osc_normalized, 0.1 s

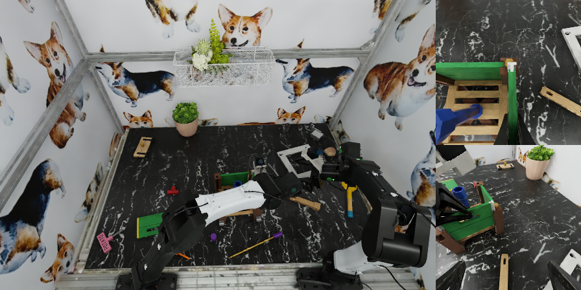R 327 -235 184, 38 82 -43, 91 -42 0, 94. L 294 -89 141, 68 4 -73, 8 -100 1, 8. Camera -130 61 891, 64 -1 -76, -3 -100 -1

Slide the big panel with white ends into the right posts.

[0.000, 0.000, 0.000, 0.000, 0.000, 0.000, -1.00, -0.001, 0.001, -0.015, 0.003, -0.006, 0.005, 1.00]
